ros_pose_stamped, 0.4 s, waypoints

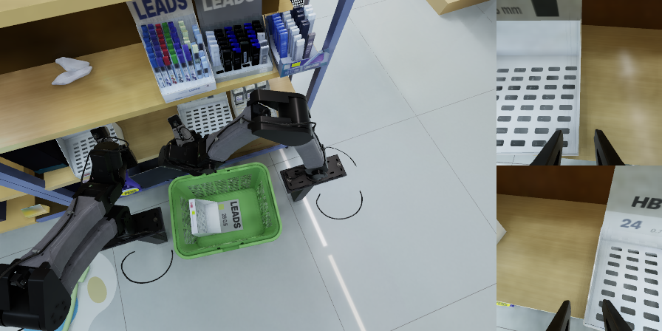R 235 73 398, 86 15 -49, 19 -98 3, 33. L 246 280 399, 82 7 -57, 9 -100 2, 32. Camera -207 -16 1168, 34 -10 -94, -30 -96 0
right_pose: {position: {x: 0.2354, y: 0.0733, z: 0.3981}, orientation: {x: -0.858, y: -0.090, z: -0.505, w: 0.037}}
right_gripper: {position: 0.0330}
left_pose: {position: {x: 0.2464, y: 0.2801, z: 0.3995}, orientation: {x: -0.884, y: -0.044, z: -0.465, w: 0.015}}
left_gripper: {position: 0.0316}

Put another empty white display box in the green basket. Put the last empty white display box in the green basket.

right_pose: {position: {x: 0.2574, y: 0.0720, z: 0.4032}, orientation: {x: -0.847, y: -0.050, z: -0.529, w: 0.023}}
right_gripper: {position: 0.0323}
left_pose: {position: {x: 0.2463, y: 0.2803, z: 0.3995}, orientation: {x: -0.884, y: -0.045, z: -0.465, w: 0.015}}
left_gripper: {position: 0.0322}
